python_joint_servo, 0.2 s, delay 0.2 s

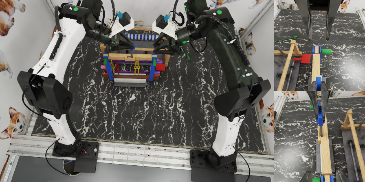R joints 25 123 134 -77 -51 -59, 384 -11 282, -6 81 -58, 100 5 -3, 32. L joints -12 109 112 -72 58 63, 378 88 291, 3 -86 -50, -100 -6 4, 7. Camera -33 35 801, 40 3 -92, 8 -100 1
right.servo_j([0.443, 2.150, 2.339, -1.352, -0.887, -1.028])
right.gripper.move(0.032)
left.servo_j([-0.210, 1.908, 1.960, -1.250, 1.021, 1.101])
left.gripper.move(0.007)

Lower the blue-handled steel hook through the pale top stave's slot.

right.gripper.move(0.033)
left.servo_j([-0.213, 1.871, 1.859, -1.153, 1.000, 1.091])
left.gripper.move(0.000)
